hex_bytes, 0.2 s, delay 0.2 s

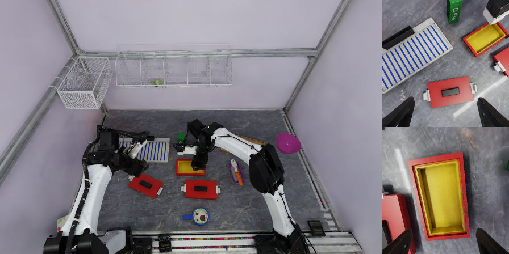R 34 823 465, -24 97 0, 14 4 99, 80. L -208 707 398, 32 82 47, 83 1 -56, 82. Camera 894, 1 77 64, 100 -1 0

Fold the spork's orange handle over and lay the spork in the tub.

6AD8F176C7CE758B047F5800800800800800800225
